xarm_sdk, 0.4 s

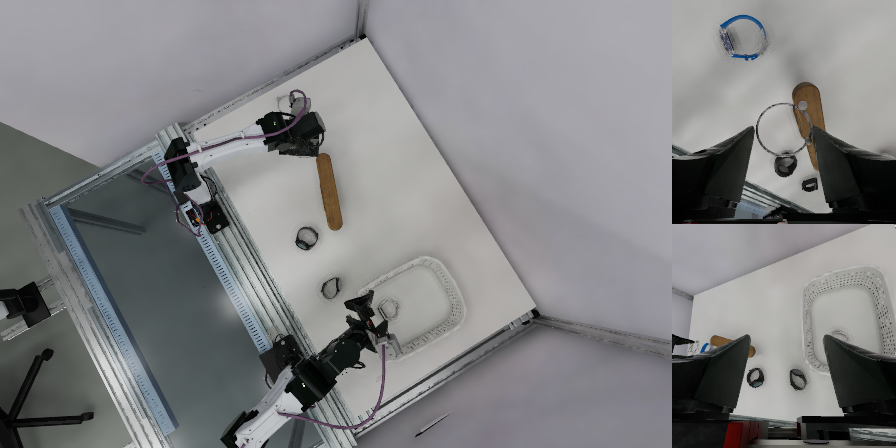R 302 -240 350, 93 9 -36, -6 -93 -37, 85. L 364 260 167, 33 17 -93, 79 -59 17, 68. Camera 246 -106 1397, 7 10 -99, 86 -51 1
right.set_servo_cartesian([301.7, -240.5, 350.4, -134.5, -58.8, -44.6])
right.set_gripper_position(850)
left.set_servo_cartesian([364.0, 260.0, 167.5, 169.7, -19.1, 56.7])
left.set_gripper_position(682)

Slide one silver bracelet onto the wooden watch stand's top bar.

right.set_servo_cartesian([301.8, -240.5, 350.6, -134.5, -58.8, -44.6])
left.set_servo_cartesian([408.3, 272.2, 146.0, 170.8, -3.4, 62.5])
left.set_gripper_position(537)
